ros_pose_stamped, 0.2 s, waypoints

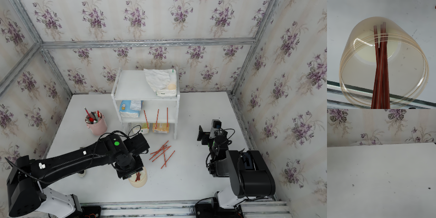R 367 -313 126, 98 -3 -19, -4 -100 -4, 93. L 142 55 135, 3 -13 -99, 40 -91 13, 40. Camera -128 -65 875, 64 -1 -77, -2 -100 0
right_pose: {position: {x: 0.3672, y: -0.3128, z: 0.1259}, orientation: {x: -0.771, y: 0.027, z: -0.637, w: 0.005}}
right_gripper: {position: 0.0934}
left_pose: {position: {x: 0.1424, y: 0.0554, z: 0.1346}, orientation: {x: 0.977, y: 0.204, z: 0.001, w: 0.067}}
left_gripper: {position: 0.0402}

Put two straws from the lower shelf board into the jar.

right_pose: {position: {x: 0.3673, y: -0.3128, z: 0.1262}, orientation: {x: -0.770, y: 0.027, z: -0.637, w: 0.004}}
left_pose: {position: {x: 0.1709, y: 0.0449, z: 0.1716}, orientation: {x: 0.973, y: 0.182, z: 0.125, w: 0.066}}
left_gripper: {position: 0.0810}
